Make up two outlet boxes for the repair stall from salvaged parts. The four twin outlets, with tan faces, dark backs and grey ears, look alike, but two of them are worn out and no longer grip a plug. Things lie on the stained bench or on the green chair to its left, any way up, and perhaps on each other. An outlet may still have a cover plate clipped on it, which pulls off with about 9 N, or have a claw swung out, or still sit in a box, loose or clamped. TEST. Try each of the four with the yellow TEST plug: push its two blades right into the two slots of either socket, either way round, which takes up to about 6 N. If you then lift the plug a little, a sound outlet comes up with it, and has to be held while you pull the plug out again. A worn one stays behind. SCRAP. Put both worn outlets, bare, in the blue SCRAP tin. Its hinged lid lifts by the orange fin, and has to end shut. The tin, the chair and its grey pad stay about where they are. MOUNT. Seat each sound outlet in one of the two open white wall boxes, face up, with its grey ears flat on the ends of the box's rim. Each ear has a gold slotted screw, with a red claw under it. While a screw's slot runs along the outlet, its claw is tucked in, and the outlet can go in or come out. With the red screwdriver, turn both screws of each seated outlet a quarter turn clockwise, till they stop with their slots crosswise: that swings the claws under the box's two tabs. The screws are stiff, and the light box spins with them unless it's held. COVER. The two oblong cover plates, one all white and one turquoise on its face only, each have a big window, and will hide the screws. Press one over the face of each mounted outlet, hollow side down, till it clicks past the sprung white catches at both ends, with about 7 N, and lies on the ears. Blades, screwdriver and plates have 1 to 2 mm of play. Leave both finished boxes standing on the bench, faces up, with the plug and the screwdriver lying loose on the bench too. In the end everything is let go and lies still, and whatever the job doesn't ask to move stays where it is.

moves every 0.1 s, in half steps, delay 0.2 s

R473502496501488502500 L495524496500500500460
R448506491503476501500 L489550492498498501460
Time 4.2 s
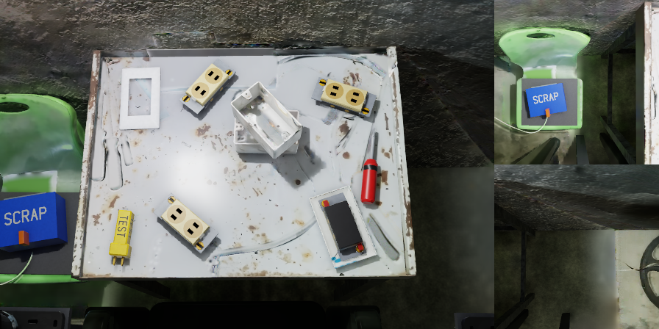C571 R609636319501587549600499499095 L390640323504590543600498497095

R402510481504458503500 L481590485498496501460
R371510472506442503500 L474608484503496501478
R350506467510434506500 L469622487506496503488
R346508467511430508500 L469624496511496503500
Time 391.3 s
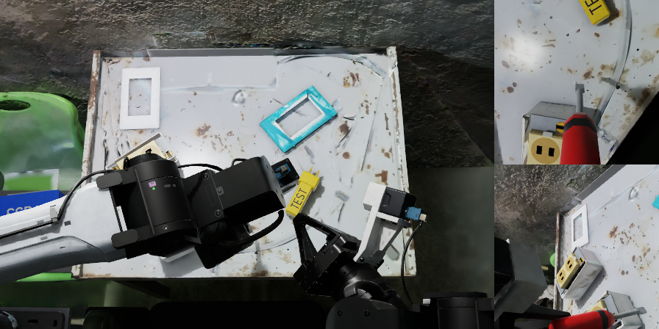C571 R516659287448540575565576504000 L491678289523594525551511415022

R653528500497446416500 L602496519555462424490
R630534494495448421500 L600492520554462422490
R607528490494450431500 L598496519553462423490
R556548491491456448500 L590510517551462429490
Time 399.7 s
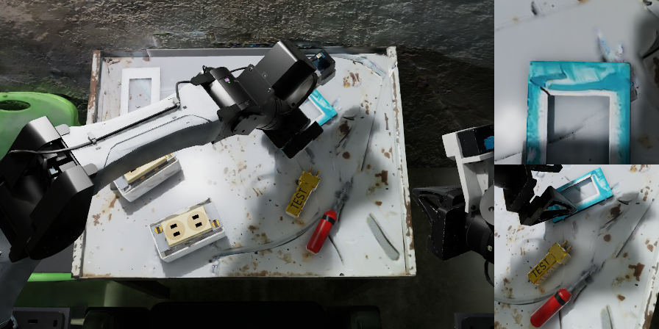C571 R548667295453568557588533533000 L514706341540587530560500420092

L505516506
L508516507
L505520506
L505522506
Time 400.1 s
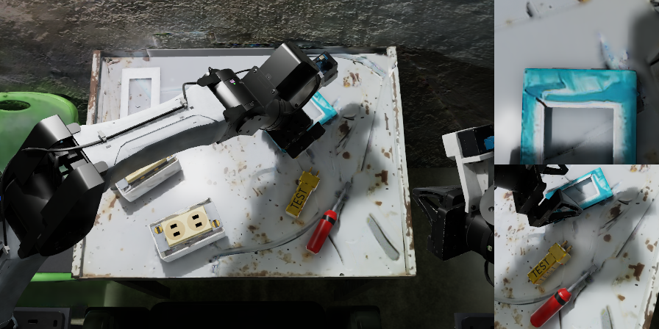C571 R548667295453568557588533533000 L515708342540587530560500420092

L502518504
L501512502
L501506502
L499504503
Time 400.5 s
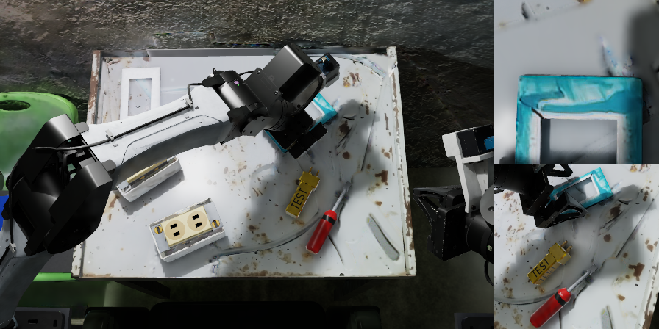C571 R548667295453568557588533533000 L516711342540587530560500420092

L498506501
L497506499
L497508499
L497508499
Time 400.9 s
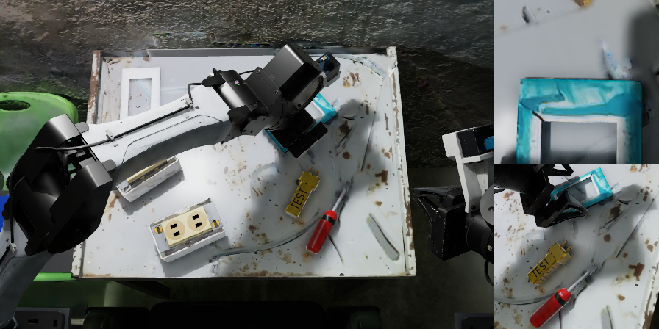C571 R548667295453568557588533533000 L516710343540587530560500420092

L497506499
hold
hold
hold
L499500498500500500495
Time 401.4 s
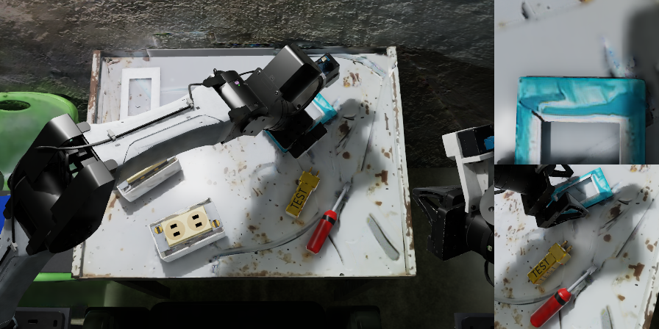C571 R548667295453568557588533533000 L516711343540587530560500420092

L499500498500500500495
L499500498500500500490
L499500498500500500490
L499500498500500500490
L499500498500500500490
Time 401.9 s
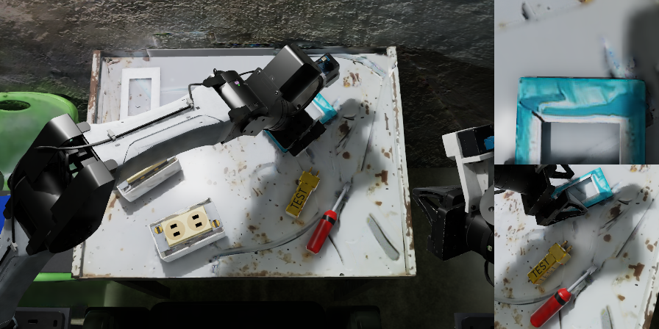C571 R548667295453568557588533533000 L516711343540587530560500420079

L499500498500500500490
L497502499500500500490
L497502499500500500490
L497502499500500500495
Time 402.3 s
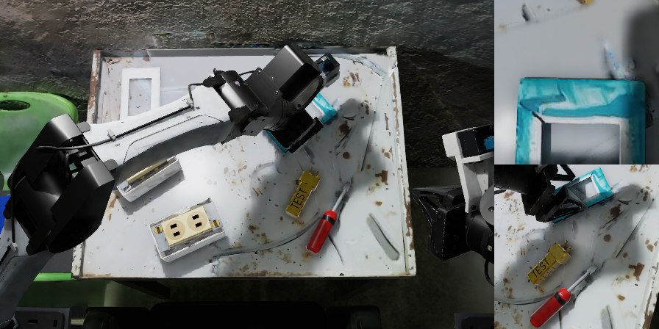C571 R548667295453568557588533533000 L516711343540587530560500420070

L496502497498500501495
L496502497498500501495
L495502496499500503505
L495502496
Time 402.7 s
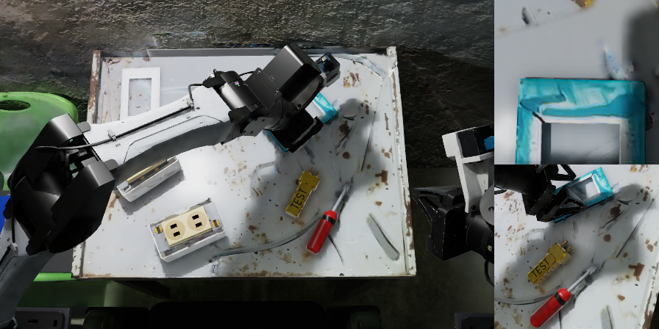C571 R548667295453568557588533533000 L517711343540586530560500420070

L495502496
L495502496
L495502496
L495502496
L495502496
L495502496
L495502496
L495502496
L495502496
L495500496
L499484498
L500466500500500500500
L502430499
L502396499
L486382478505506493500
L476370458510510484500
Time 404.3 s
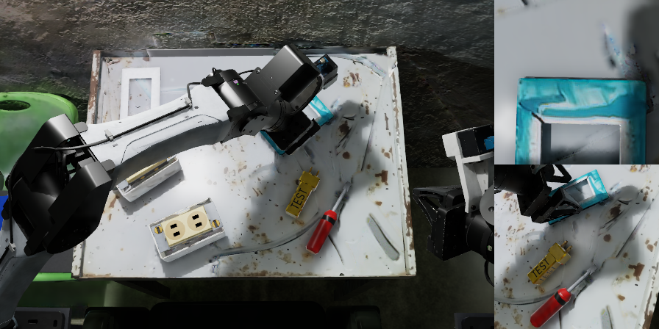C571 R548667295453568557588533533000 L513710340535590526560500420070

L451374426512516480500
L440386410513522477500
L441402407514524475500
L450408407513528473500
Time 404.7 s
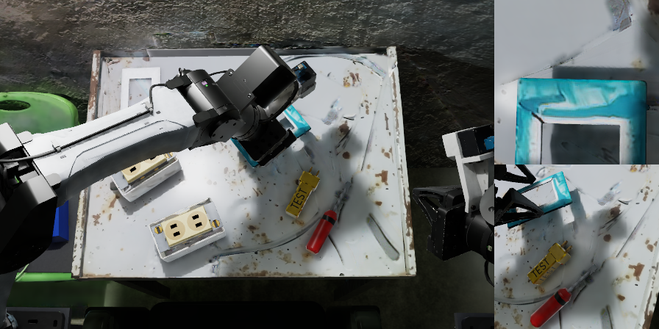C571 R548667295453568557588533533000 L498698328534591523557499418070

L452420408515526472500
L445430407514526475500
L436454407513522477500
L433470413512520480500
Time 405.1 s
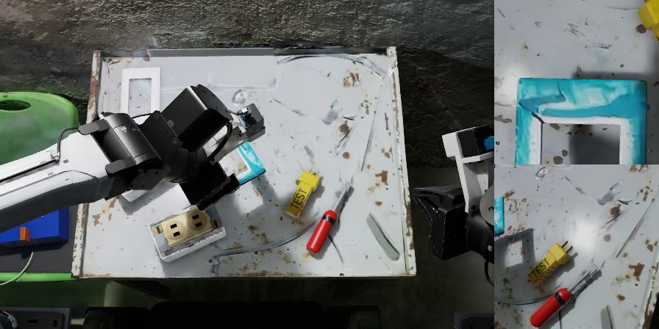C571 R548667295453568557588533533000 L480692308538590519548498412070

L439484426513516482500
L450490438512512485500
L474486459512510485500
L488484477512508485500
